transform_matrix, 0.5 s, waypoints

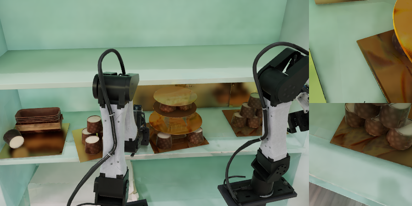R 142 -411 141, 77 14 -62, 17 -98 -1, 91. L 372 83 27, 84 -31 -45, -35 -94 0, 0. Camera -571 253 680, 85 -21 -48, -24 -97 0
right matrix: 0.610 0.174 0.773 0.142 0.098 -0.985 0.144 -0.411 0.787 -0.012 -0.617 0.141; gripper: 0.091
left matrix: 0.420 -0.347 0.838 0.372 -0.159 -0.938 -0.308 0.083 0.893 -0.004 -0.450 0.027; gripper: 0.000

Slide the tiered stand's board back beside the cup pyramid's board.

right matrix: 0.611 0.176 0.772 0.142 0.099 -0.984 0.146 -0.411 0.785 -0.013 -0.619 0.141; gripper: 0.092
left matrix: 0.408 -0.372 0.834 0.395 -0.161 -0.928 -0.335 0.075 0.899 0.002 -0.438 0.018
